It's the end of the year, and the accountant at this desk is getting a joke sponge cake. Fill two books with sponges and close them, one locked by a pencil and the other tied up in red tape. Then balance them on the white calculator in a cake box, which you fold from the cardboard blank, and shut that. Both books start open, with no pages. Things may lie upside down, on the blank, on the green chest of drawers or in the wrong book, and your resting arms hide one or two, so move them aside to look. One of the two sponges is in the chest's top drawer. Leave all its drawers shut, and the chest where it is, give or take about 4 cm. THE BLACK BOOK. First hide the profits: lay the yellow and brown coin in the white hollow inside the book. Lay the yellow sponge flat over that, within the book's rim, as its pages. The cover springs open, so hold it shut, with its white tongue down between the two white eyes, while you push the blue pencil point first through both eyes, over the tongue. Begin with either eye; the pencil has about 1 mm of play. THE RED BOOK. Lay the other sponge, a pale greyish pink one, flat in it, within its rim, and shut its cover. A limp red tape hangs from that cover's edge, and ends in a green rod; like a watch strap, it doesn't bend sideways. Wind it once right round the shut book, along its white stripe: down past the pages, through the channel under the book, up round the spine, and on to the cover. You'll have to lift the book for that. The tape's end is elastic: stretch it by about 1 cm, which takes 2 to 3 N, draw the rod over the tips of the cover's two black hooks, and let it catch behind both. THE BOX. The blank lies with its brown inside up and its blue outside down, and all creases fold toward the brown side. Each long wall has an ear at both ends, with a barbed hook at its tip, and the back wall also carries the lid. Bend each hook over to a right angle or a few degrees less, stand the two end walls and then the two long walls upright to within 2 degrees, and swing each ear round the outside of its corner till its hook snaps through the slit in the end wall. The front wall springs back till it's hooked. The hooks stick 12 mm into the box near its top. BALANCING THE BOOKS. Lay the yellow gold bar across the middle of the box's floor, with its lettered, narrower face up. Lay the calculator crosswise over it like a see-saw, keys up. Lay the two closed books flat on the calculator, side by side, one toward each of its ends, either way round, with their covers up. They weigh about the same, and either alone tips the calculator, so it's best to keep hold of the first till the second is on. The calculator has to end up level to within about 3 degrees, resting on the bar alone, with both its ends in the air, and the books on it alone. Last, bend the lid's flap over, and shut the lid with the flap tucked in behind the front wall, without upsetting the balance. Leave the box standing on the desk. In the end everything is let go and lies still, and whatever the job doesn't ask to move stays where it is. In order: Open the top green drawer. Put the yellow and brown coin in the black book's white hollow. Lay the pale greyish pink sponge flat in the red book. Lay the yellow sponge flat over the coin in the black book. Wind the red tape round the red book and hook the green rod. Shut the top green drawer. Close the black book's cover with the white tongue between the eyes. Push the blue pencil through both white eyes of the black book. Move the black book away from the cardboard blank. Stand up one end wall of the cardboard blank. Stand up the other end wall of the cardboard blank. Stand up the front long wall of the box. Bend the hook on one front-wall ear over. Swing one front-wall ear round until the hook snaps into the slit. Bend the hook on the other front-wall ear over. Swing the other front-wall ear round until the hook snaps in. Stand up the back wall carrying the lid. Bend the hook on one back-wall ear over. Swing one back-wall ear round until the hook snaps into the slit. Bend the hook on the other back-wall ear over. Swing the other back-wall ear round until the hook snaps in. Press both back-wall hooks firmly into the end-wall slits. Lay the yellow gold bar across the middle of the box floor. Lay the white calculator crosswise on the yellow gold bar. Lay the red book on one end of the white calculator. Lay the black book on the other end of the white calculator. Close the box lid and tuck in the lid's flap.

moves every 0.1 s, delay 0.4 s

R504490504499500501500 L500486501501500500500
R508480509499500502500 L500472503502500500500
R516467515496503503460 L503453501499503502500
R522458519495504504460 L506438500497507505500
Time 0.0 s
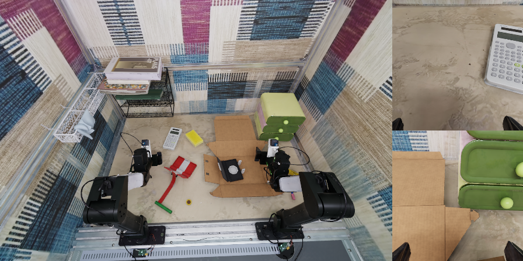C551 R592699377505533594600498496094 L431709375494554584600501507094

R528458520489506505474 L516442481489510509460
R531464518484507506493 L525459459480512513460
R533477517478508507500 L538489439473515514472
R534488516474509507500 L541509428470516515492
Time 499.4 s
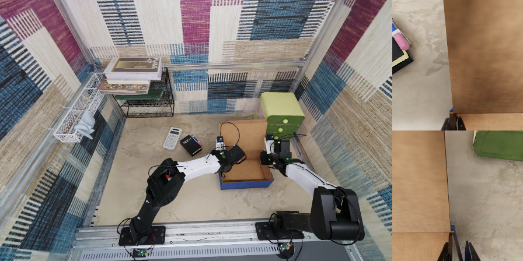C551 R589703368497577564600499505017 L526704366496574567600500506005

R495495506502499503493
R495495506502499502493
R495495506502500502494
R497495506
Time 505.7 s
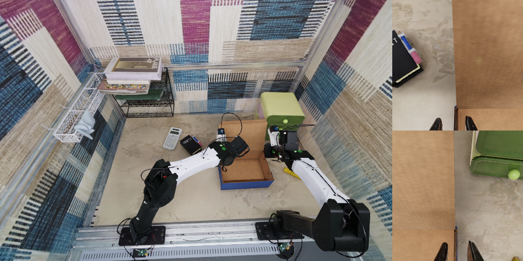C551 R588687369497576565600500505022 L526689366496573568600500505022

R497500502
R498500502
R497500502
R497501502
R497500502
R498500502
R498501502 L503500491500499501500
R498501502 L505500482
R497501502 L509499471496506503500
R497501502 L510498464492513504500
R498502501497503502500 L510496468490522504506
R498504500494508503500 L511492471489528502506
R498505498491515507506 L513484474490533500500
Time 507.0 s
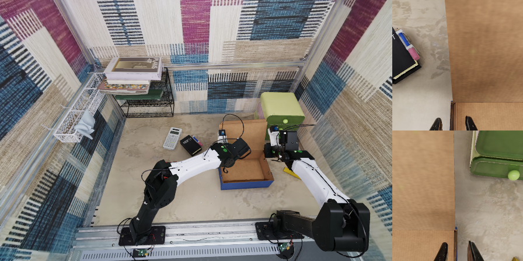C551 R588686369497575566600500505022 L528689363498574567600499505022

R497503497490521509506 L517480475491537498500
R498502494489528511508 L519481475492539497500
R498503491487534512505 L518485474493540497500
R499505489487538512500 L518487474495541496500
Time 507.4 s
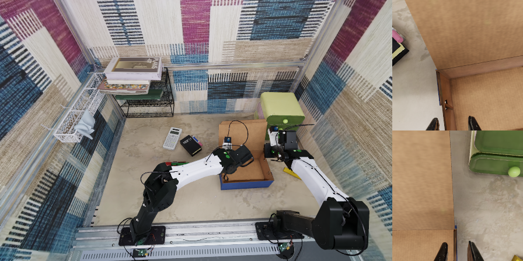C551 R588688369498577563600501502023 L531693353505581559599504486028

R500507487487541511500 L517486474497542494500
R502508485488542510500 L517483475500542491500
R502507484489543508500 L518481477502541489500
R503506484490544506500 L520480477504541486500
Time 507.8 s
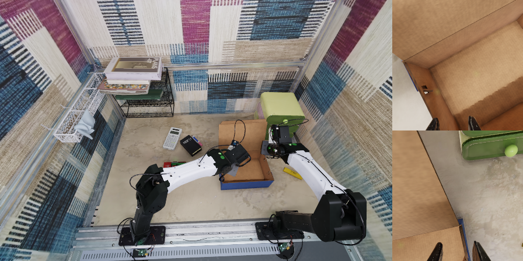C551 R586688369505584555597509479032 L535691345523586545588501452028

R502505484491545504500 L522480477505541484500
R503505483492545502500 L521483477507540482500
R504505482493545500500 L522483477509540481500
R504505481494546498500 L520485482510536480500
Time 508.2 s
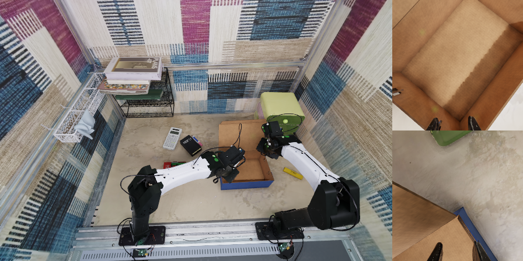C551 R585690367515590542582513444032 L537693337540587529564497423028

R504505481495546496500 L519484487511532480500
R505504481496541494500 L516482493509525481500
R506502481497537493500 L515480497508519483500
R507500482498529493500 L513476499507513486500
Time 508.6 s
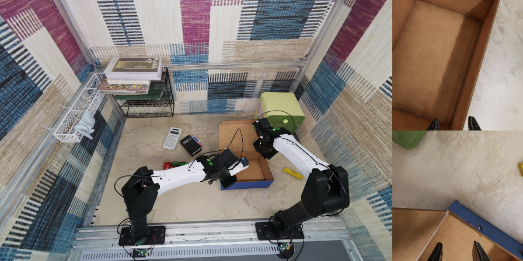C551 R584691365525593528553511416032 L541696330555582514533494406028

R507499485498522493500 L510476500505509488500
R506498487497514494500 L508481501503505492500
R506498489497509495500 L506486502502503495500
R504498490497505497500 L505487502502502496500
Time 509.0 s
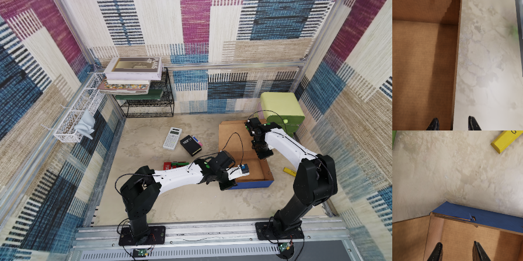C551 R583693363534593515520508402032 L543699327565576505512496401028

R503499490497503498500 L505487502502502496500
R503499491497502498500 L505487502502502496500
R503499491497502498500 L505487503502502495500
R503499491497502498500 L505487503502502496500
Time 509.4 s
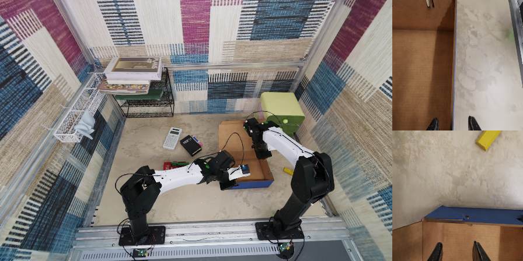C551 R584693362538592511507509401032 L544698327567574504508498400028

R503499491497502498500 L505487503502502496500
R503499491497502498500 L505487502501502496500
R503499491497502498500 L505487502501502496500
R503499491496501498500 L505487502501502496500
R503499492497501498500 L505487502501502496500
R502499495 L505487502501502496500
R501499497 L505488502501502496500
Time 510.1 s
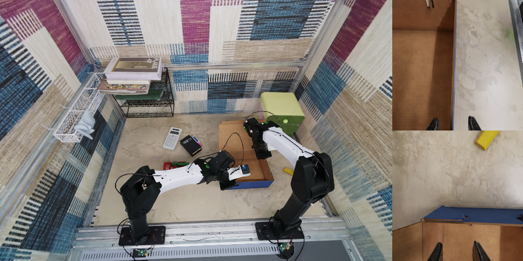C551 R584693361538592511505509401032 L544698327567574504508498400028

R501499498 L503491501501501497500
R501499498 L502494500
R501499498 L501495500
R501499498 L501495500
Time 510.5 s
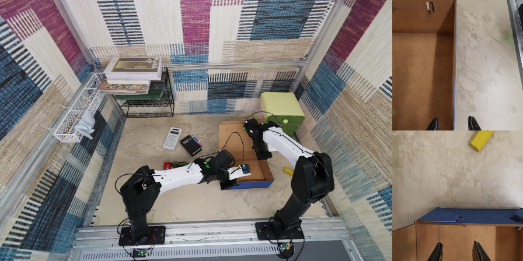C551 R585693360538592508504507400032 L545697327568573504507498400028

R501499498 L501495500
R501499498 L501495500
L501495500
L501495500
L501495500
L501495500
L501495500
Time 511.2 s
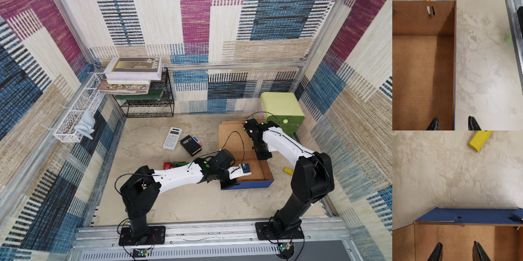C551 R585693359539592508504507400032 L545696328569573504507498400028

L501496500
L500497500
L500497500
L500497500
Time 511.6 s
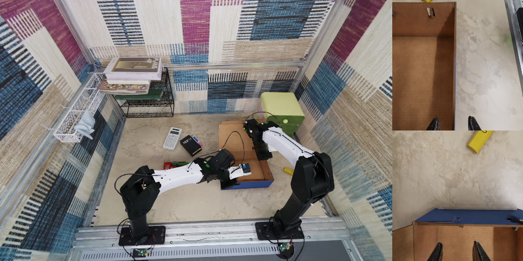C551 R585693359539592508504506400032 L546696328569572504507498400028

L500498500
L500498500
L500498500
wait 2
R498508501 L499510500499501500500
R497517501499499500500 L497521500
R496522502 L496529500499501501500
R496525503 L495536499498501503500
R497525505 L497536499498501503500
R499526505 L498538499498501503500
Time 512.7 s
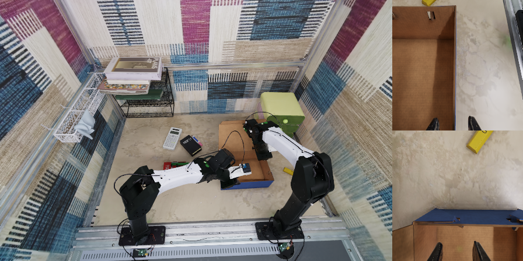C551 R585693359540592508505506400032 L546695328570571504506499400028

R501526505 L497535498497500504500
R503525505 L496528497497500504500
R503520505 L497522498498500503500
R502514505 L497516498498500503500
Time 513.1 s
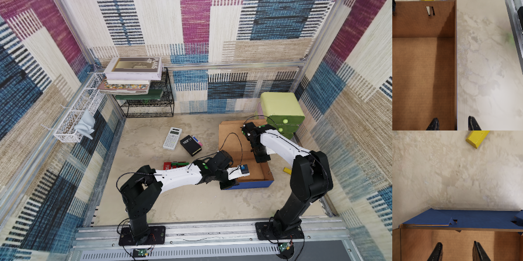C551 R584699358540591507505505400032 L546699328571570504505500400028

R501510505 L497513498498499503500
R502508504 L497510498498499503500
R502508502 L497508498499499503500
R502505502 L497508499499499503500
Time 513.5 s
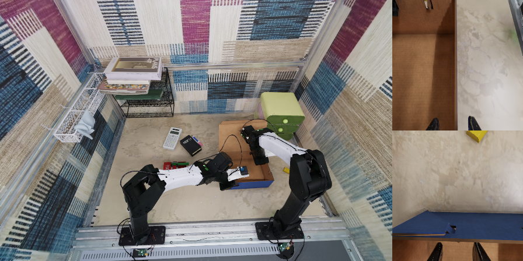C551 R584704358540592508506506400032 L546702328572570504505500400028

R502502502 L497508499499499503500
R502500502499500500500 L497508499499499503500
R502500502 L497508498499499503500
R501501503 L497508499499499503500
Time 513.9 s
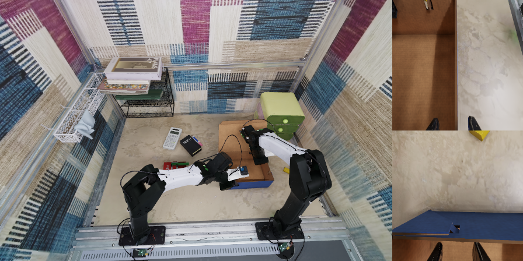C551 R584704359539592509506507400032 L546702328572570504505500400028

R501501503 L497508499499499503500
R502501503 L497508500499499503500
R502501503 L497508499499499503500
R502501503 L497508499499499503500
R502501503 L497508499499499503500
R502501503 L497508500499499503500
R502501503 L497508500499499503500
R501501502 L497508500499499503500
R501502501 L497508500499499503500
R501502500 L497508500499499503500
L497507500
L498506500
L499505499
L500505499
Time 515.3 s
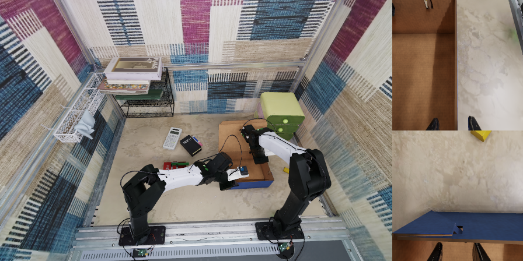C551 R584704360539592509505507400032 L546702328571570504505500400028

L500504500
L500504500
L500504500
L500504500
